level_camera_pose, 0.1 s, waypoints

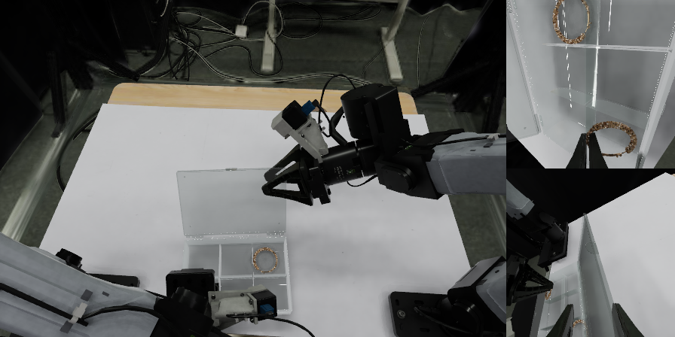R 21 447 257, -92 39 -5, 14 45 88, 37. L -89 528 111, 2 84 54, 4 54 -84, 5. Camera 579, -2 84 54, 100 2 0
R505612314408539495514545588037 L478632278502584554504554416005

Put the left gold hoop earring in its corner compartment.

R505612314408539494513544589037 L474635278498584554501554416000
